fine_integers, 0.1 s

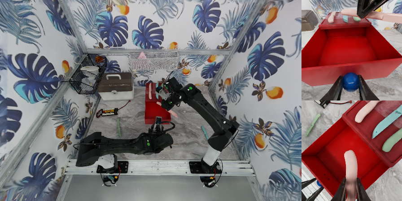R 309 -28 275, 32 36 -88, 74 -68 -1, 16. L 220 10 195, 95 -11 -30, -12 -99 -2, 28. Camera -127 56 862, 63 0 -77, 0 -100 0
30934,-2773,27521,-26163,-11460,-6630,1649,22043,1030,19453,24832,-1731,18214,2825

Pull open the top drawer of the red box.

32749,414,27191,-26674,-10765,-6720,0,20740,1456,19307,24975,-1947,17800,0
